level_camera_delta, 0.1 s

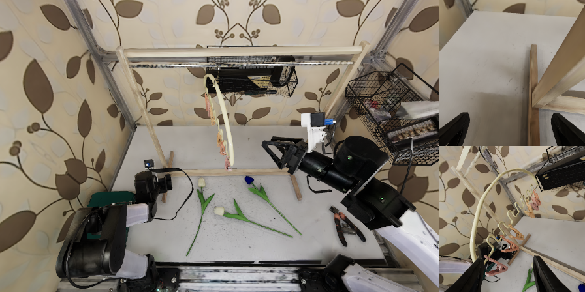R 136 382 325, -76 7 65, 59 50 63, 55. L -278 737 430, -13 53 84, 99 2 14, 93. Camera 802, 0 77 64, 100 0 0

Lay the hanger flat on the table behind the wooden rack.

R499496499501500501499
